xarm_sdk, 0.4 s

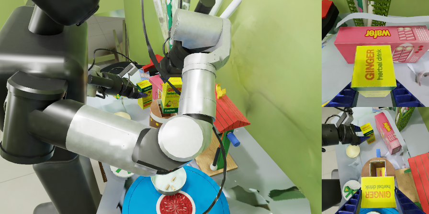R 335 40 366, -8 58 -81, 99 -1 -11, 54. L 263 307 121, 78 33 -53, 38 -92 0, 47. Camera 169 -611 851, 14 73 -67, 98 -19 0
right.set_servo_cartesian([334.7, 39.7, 365.5, -172.6, -35.5, 85.1])
right.set_gripper_position(443)
left.set_servo_cartesian([263.1, 307.2, 121.2, 179.9, -58.0, 22.7])
left.set_gripper_position(386)

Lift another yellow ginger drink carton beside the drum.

right.set_servo_cartesian([333.0, 45.3, 364.8, -172.6, -34.5, 86.3])
right.set_gripper_position(105)
left.set_servo_cartesian([262.8, 307.1, 121.0, 180.0, -58.0, 22.7])
left.set_gripper_position(11)
